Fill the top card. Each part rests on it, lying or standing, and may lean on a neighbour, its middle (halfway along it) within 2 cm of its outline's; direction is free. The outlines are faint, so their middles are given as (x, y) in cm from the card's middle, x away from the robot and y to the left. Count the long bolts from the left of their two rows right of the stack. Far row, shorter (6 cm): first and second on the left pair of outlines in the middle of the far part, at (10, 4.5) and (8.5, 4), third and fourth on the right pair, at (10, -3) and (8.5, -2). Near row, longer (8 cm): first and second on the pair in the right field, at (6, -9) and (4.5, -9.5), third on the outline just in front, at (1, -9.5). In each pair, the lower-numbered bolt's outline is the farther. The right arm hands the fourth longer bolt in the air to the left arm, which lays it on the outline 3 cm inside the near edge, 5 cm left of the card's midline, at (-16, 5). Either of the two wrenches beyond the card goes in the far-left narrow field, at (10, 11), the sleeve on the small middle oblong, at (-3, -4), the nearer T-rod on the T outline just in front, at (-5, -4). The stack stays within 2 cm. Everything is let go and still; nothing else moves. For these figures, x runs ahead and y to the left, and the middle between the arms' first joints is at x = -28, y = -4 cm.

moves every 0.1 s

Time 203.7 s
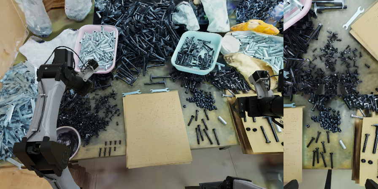C562 R594646319494590543600505504092 L442671348524591533576503435019

L566547557511541496500
L565548549511539495500
L559544537510535495500
L556540531510532494500
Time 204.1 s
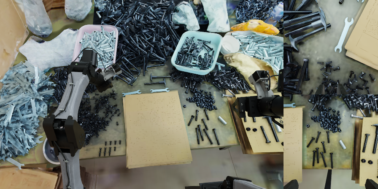C562 R594646319494590543600505504092 L458690363536590527550506413019

L549537521508527494500
L542535515506523494500
L533533509503517494500
L526531506501513494500
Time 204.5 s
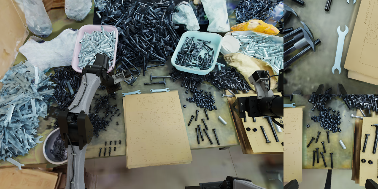C562 R594646319494590543600505504092 L467703367541589522533508406019

L519525502499509495500
L515520500498507495500
L514512500499506495500
L514507499499505495500
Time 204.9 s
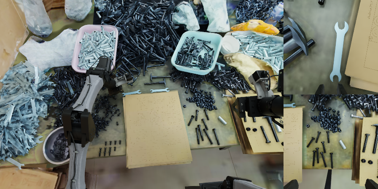C562 R594646319494590543600505504092 L468710367542589518530506405019

L514503499500505495500
L513501499500505494500
L513501499500505494500
L513501498500505495500
